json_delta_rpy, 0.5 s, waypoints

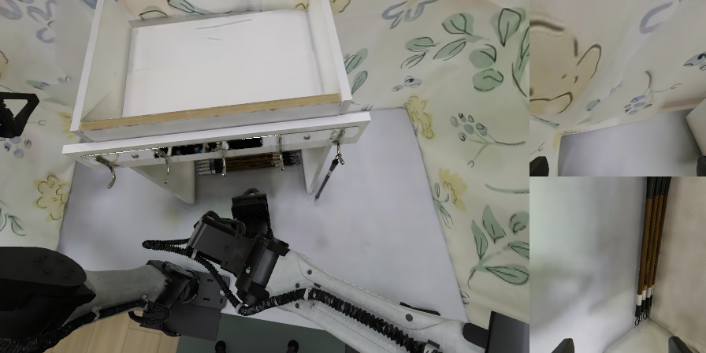R 197 91 85, 67 16 -73, 70 19 69, 59. L 276 504 307, 83 1 -55, 1 -100 0, 94. Camera 89 12 614, 31 12 -94, 15 -99 -7

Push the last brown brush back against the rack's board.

{"done": true}
